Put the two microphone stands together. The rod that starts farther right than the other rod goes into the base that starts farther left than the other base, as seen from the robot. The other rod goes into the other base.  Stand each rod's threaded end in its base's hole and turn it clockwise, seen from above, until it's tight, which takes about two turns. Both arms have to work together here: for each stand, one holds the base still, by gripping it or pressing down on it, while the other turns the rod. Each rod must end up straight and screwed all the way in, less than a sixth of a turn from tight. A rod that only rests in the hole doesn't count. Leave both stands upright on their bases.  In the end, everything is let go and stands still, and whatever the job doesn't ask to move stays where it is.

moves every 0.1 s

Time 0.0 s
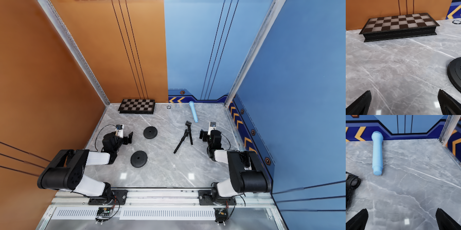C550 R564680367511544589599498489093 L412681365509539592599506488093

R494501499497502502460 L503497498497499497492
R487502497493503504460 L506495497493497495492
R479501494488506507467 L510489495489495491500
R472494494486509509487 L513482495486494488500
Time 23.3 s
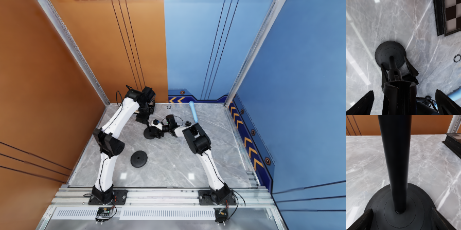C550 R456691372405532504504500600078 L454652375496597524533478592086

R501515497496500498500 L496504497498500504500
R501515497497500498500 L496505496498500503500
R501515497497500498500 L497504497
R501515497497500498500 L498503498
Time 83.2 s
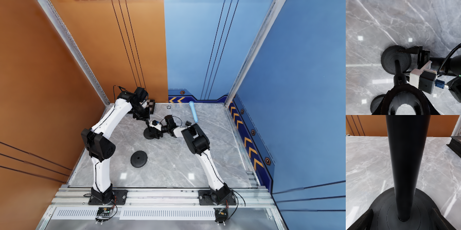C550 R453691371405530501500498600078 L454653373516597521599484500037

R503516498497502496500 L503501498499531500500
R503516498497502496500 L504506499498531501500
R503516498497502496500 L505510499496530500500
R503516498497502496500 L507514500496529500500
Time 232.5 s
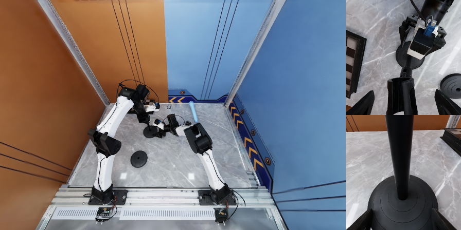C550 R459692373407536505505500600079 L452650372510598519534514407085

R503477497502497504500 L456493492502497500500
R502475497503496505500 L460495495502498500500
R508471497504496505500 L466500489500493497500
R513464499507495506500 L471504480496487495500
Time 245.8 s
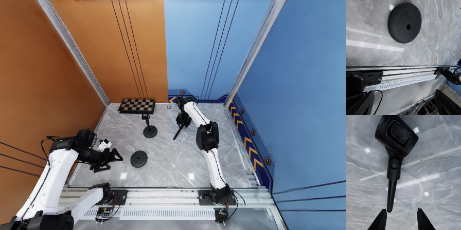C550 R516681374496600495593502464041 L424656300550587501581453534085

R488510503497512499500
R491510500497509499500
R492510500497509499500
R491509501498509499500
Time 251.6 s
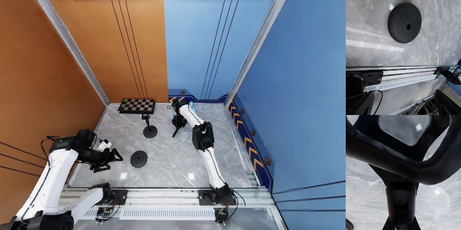C550 R508689377492600497589506454016 L424656300550587501581453534085

R468453496508480513490
R467451495510478514490
R466450496512478515490
R467452495512477515490
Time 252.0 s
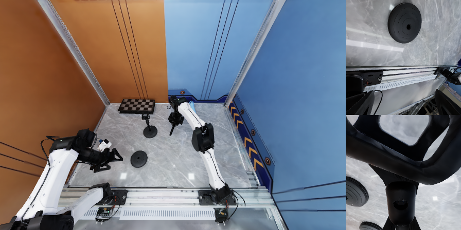C550 R499676375481598502594519472016 L424656300550587501581453534085

R466453495513477516490
R466454496514477516490
R466454495515477516490
R465454496516477516490
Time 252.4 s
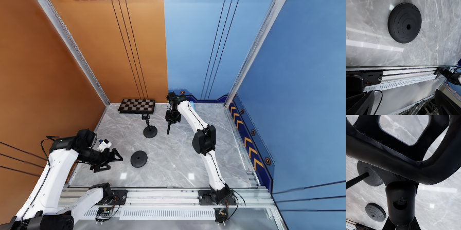C550 R491665372469595506595532493016 L424656300550587501581453534085

R464454496517477517490
R463454496518477518490
R463453495519477518490
R464455494519477518490
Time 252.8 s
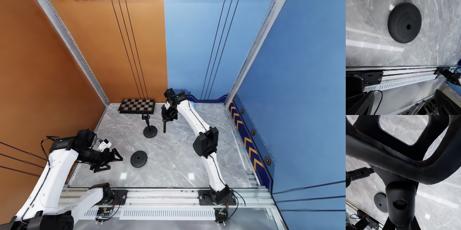C550 R482653370455589510589543516016 L424656300550587501581453534085

R464459492519477518490
R465465491519477519490
R465467490519477519490
R465468490520478521490
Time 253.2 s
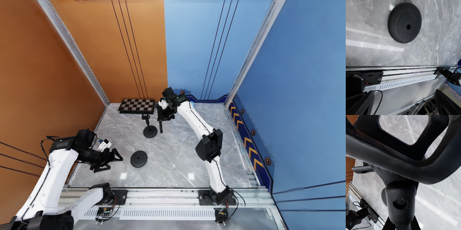C550 R475646365442581511578551537016 L424656300550587501581453534085

R464468490522478522490
R463473488522478522490
R461474489523478523490
R460479489524477523490
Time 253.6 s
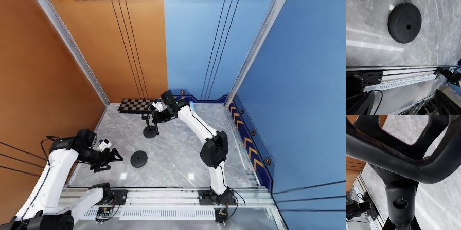C550 R467643359430571509562555556016 L424656300550587501581453534085

R460482488524477523490
R460484487525477523490
R460484486525477524490
R461485483526477524490
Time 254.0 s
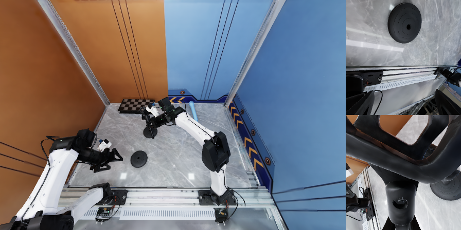C550 R458647353420559504543554573016 L424656300550587501581453534085

R462485481526477524490
R465487478526478524490
R466487475526478524490
R469488472526478525490
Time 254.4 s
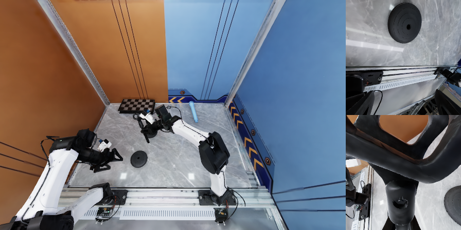C550 R449652346412548496522547586016 L424656300550587501581453534085

R471488471526478525490
R474489468526478525490
R477491466526478525490
R481496463526478524490
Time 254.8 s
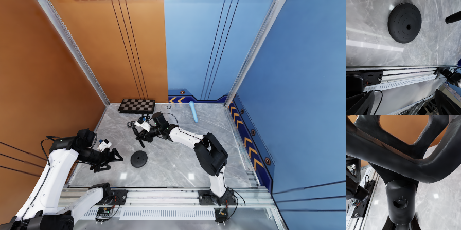C550 R443654336407535487499533594016 L424656300550587501581453534085

R484500463524479523490
R489499472520484519490
R492501476517486518490
R495505479515488516490
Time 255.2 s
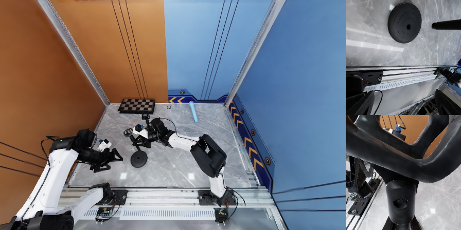C550 R440655327405524478482518597016 L424656300550587501581453534085

R496509479513488514490
R497511480512489512490
R498507484510491510490
R499506487509493509490
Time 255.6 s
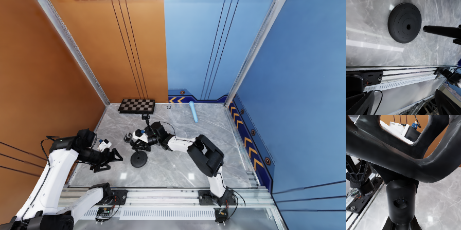C550 R439657323406520473475510596016 L424656300550587501581453534085

R500507489508494508490
R500510489507494507490
R500513489506494506490
R501514489506494506490
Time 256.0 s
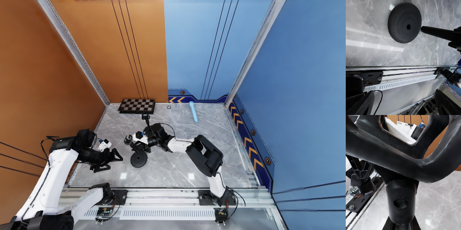C550 R439659321406517472472505596016 L424656300550587501581453534085

R501513489505494506490
R501510490505495505490
R501507492504496505490
R501506493504496504490
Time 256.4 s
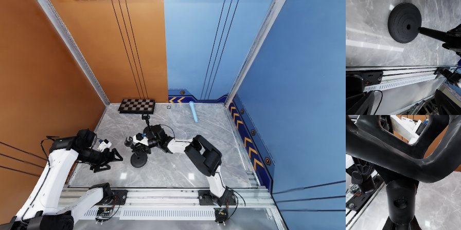C550 R439660320406517470471504596016 L424656300550587501581453534085

R501506494504496504490
R501506495503496504490
R501506495503497504490
R501505495503497503490
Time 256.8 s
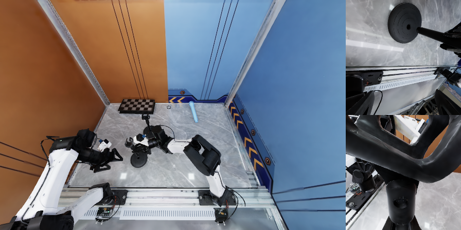C550 R439661319406516469469502595016 L424656300550587501581453534085

R501502497502498502490
R499498498502499502490
R499497500
hold
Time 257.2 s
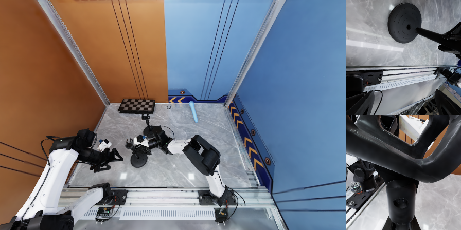C550 R439661318406514468467500595016 L424656300550587501581453534085

hold
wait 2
R499506501
R497510501
R497514501
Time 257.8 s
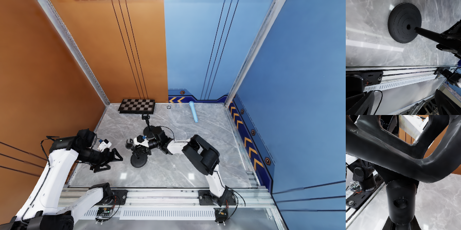C550 R439663318407514468467500594016 L424656300550587501581453534085

R497515501
R497512502
R497511502
R498509502
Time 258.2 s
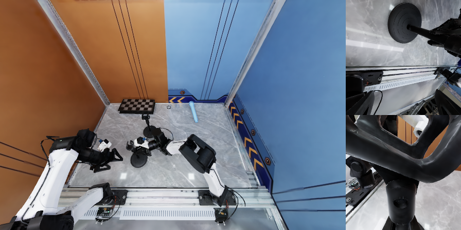C550 R438668319407515467467501594016 L424656300550587501581453534085

R498509501
R499507501
R499506501
R500505501
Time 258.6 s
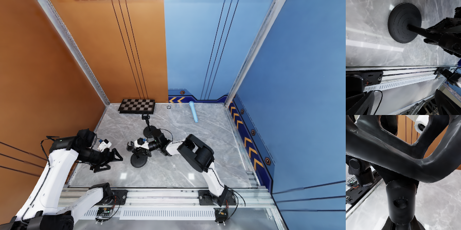C550 R438670319407515467467500594016 L424656300550587501581453534085

R500505501
R501505500
R501505500
R502505500
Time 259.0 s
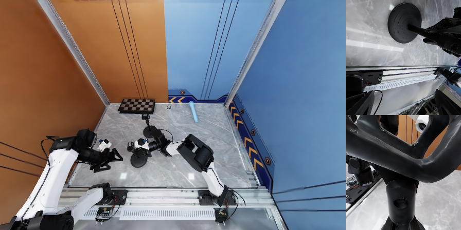C550 R438671318407514467467499594016 L424656300550587501581453534085

R503505499
R503506499
R504506499
R504506498
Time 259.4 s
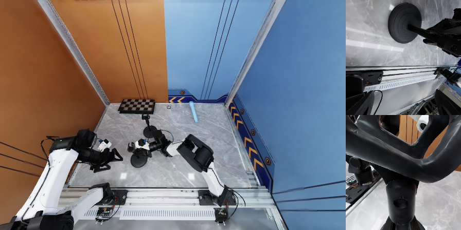C550 R439671318406513468467497594016 L424656300550587501581453534085

R505507498
R503507500498501498490
R500507501497501497490
R500506502497501497490
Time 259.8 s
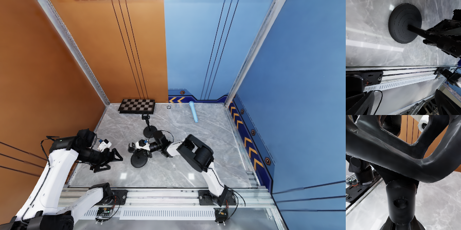C550 R439671318406513468467496594016 L424656300550587501581453534085

R500506502497501497490
R500505501497500497490
R500506502497500497490
R500506501497500497490
R500505501497501497490
R500504501498500498490
R500503501
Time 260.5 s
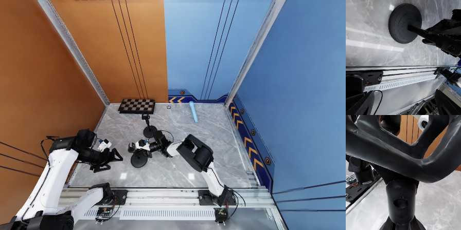C550 R439672318406513468467497594016 L424656300550587501581453534085

R500503501
R500503501
R500503501
R500503500
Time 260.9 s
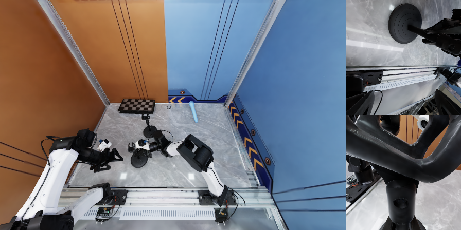C550 R439672318406514467467498594016 L424656300550587501581453534085

R500503500
R501503500
R501503500
R501503500
R500503499499500499522
R500503500499500499522
R500503500499501499519
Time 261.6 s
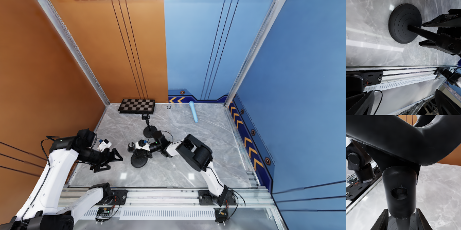C550 R439675318407516467467502594036 L424656300550587501581453534085

R500493500
R499487501503500504500
R500487501504500504500
R503495503504500504540 L506497498500500503500
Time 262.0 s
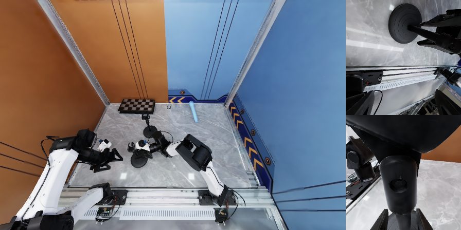C550 R439676318407516467467503594046 L424656300550587501582453534085

R505504503504499503540 L511493496500500507500
R510512506505494500522 L520486495502499513500
R515520508505489498500 L524480497504495518500
R518529513505484495500 L528481503504492521500
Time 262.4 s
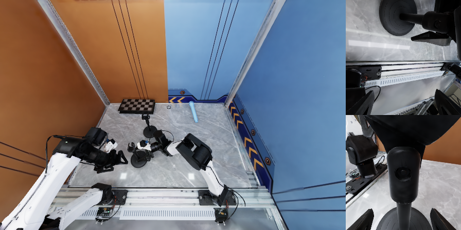C550 R441677319409517463462499593078 L433651296540592497590462523085

R518535514505480494500 L527484510503487523500
R508534502505480492500 L525489519502484525500
R501533489504481490500 L525494525503483526500
R500531480501485490500 L516501536503485524500
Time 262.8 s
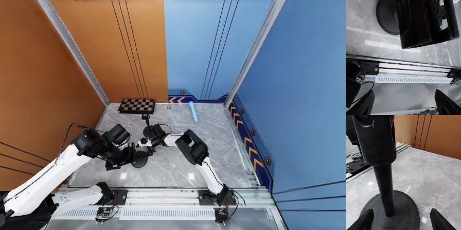C550 R441684325416526453449493586078 L446647298518598497595483525085

R500530479499489492500 L506507544504487522500
R503524481497492494500 L496505535505490515500
R504519488497495496500 L488506532504494510500
R503511494498497497500 L484506529504497506500
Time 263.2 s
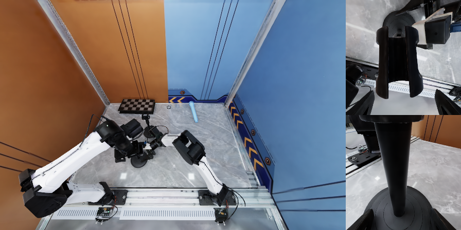C550 R442690321421531447443497582078 L447650308505600498594496533085

R501507496498498498500 L484506532503498504500
R501506497 L490505525503501503500
R500507497 L493504522503502502500
R500508498 L494503520504502502500
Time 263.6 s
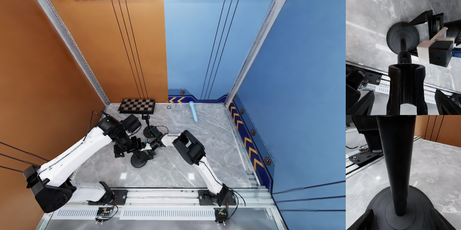C550 R442690321421531447443498582078 L444651314504600498593497536085

R501508498499499498500 L493503521504502502500
R501509498 L494504519503502502500
R501508498 L494503516503502502500
R501510498499499497500 L496501513503502502500
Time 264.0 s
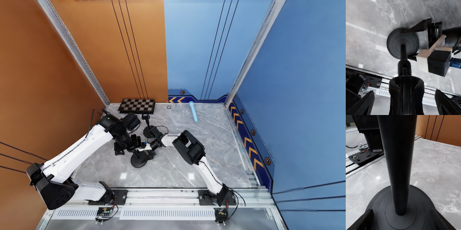C550 R442691320421531447443498582078 L443652317503600498594497535085

R501512498498500496500 L497500510503501502500
R502515498498500495500 L497500509503501502500
R502517498498500495500 L497500508503500502500
R502516498498500495500 L497500508503500502500
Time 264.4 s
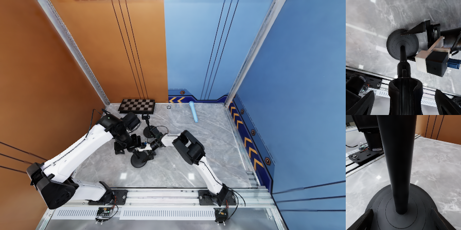C550 R443691320422532447443499582078 L442652318503600499594497534085

R502515498498500496500 L497500507503500502500
R502515498498500496500 L498500505
R502515498499500496500 L499500503
R502515498499500496500
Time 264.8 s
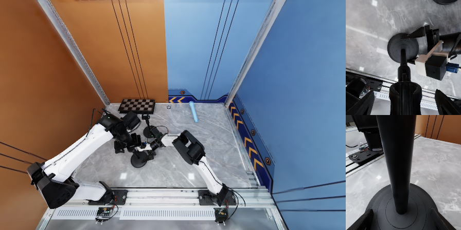C550 R443691320422532447443499582078 L442652319502600501594498534085

R502515498499500496500
R502515498499500496500
R502514499499501496500
R502513499500501496500
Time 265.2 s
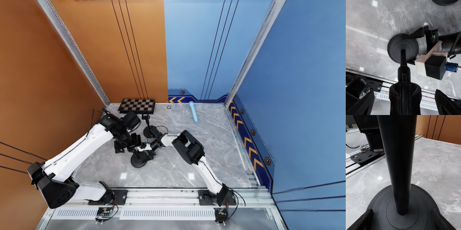C550 R442692320422531445442500582078 L442652320501600502594498534085

R502513499500501496500
R502512499500501496500
R502512499500501496500
R502512499500502496500
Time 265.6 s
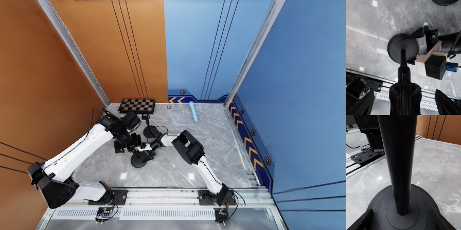C550 R442692320422531445442500581078 L442652320501600502594498534085

R502512499500502496500
R502512499500502496500
R502512499500502496500
R502512499500502496500
R502512499500502496500
R503513499500502496500 L500501502498500501482
R503514499501501496500 L500501505497500502482
R503515499501501496500 L500501504497500502460
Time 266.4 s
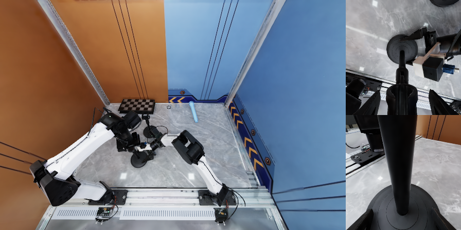C550 R442692320423531445442500581078 L442653321501600501594499534061

R503516500501501495500 L499502500498500501469
R503516500501501495500 L497500496498506501482
R503516500502502496500 L497500496498512501500
R503516500501502495500 L497500496498531501500
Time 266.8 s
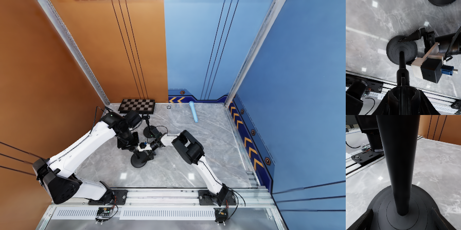C550 R442692320423530444441499581078 L443653322501600500596499528037

R503516500501502495500 L497500496498547501500
R503516500501502495500 L497500496498560501500
R503516500501502495500 L497500496498567501500
R503516500501502495500 L497500496498570501500
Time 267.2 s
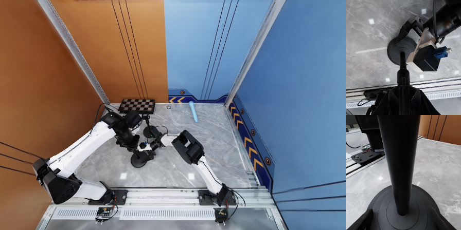C550 R442692320423530444441499581078 L443653321501600500597499475037

R503516500501502495500 L497500496499572501500
R503516500501502495500 L497500496499572501500
R503516500501502495500 L497500497499573501500
R503516500501502495500 L497500497499553501500
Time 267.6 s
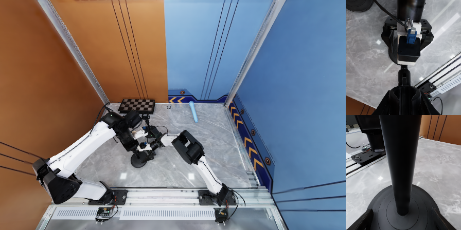C550 R442692320423530444441499581078 L443653321500600500561499421037

R503516500501502495500 L497500497499534501500
R503516500501502495500 L497500497499517501500
R503516500501502495500 L497500497499509501500
R503516500501502495500 L498500497499505501500
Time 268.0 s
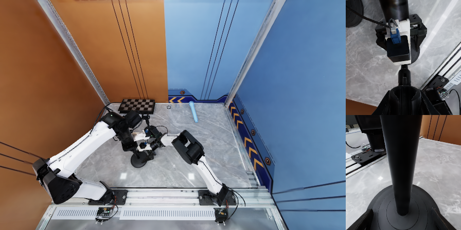C550 R442692320423530444441499581078 L443653321500600499544499410037

R503516500501502495500 L498500497
R503516500501502495500 L498500497
R503516500501502495500 L498500497
R503516500501502495500 L499500498
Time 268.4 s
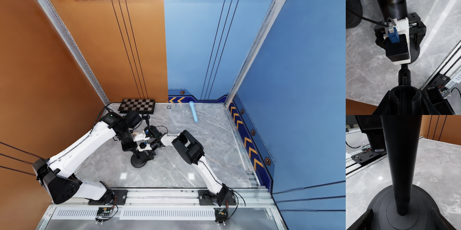C550 R442692320423530444441499581078 L443653321500600499541500409037

R503516500501502495500 L499500498
R503516500501502495500 L499500498
R503516500501502495500 L499500498
R503516500501502495500
R503516500501502495500
R503516500501502495500 L500500499499520499500
R503516500501502495500 L500500499499542499500
R503516500501502495500 L500500499499560499500
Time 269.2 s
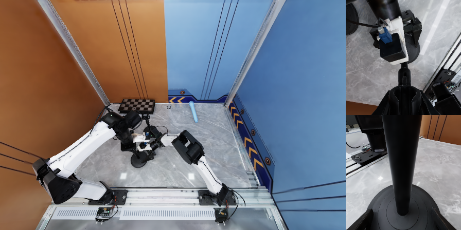C550 R442692320423530444441499581078 L442653320499600499522499402037

R503516500501502495500 L500500499500569499500
R503516500501502495500 L500500500500574499500
R503516500501502495500 L500500500500576499500
R503516500501502495500 L500500500500577499500
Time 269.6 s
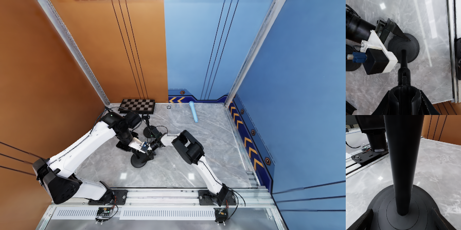C550 R442692320423530444441499581078 L442653320498600499456498410037

R503516500501502495500 L501500500499578499500
R503516500501502495500 L501500500500557499500
R503516500501502495500 L501500500500536499500
R503516500501502495500 L501500500500518499500
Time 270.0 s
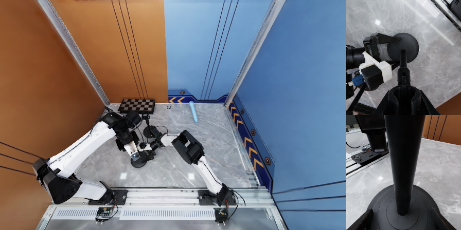C550 R442692320423530444441499581078 L441653320498600499417498445037

R503516500501502495500 L501500500500510499500
R503516500501502495500 L501500500500505499500
R503516500501502495500 L501500500500503499500
R503516500501502495500
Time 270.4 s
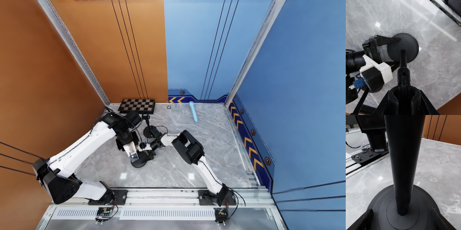C550 R442692320423530444441499581078 L441653320498600499413498450037

R503516500501502495500
R503516500501502495500
R503516500501502495500
R503516500501502495500
R503516500501502495500
R503516500501502495500
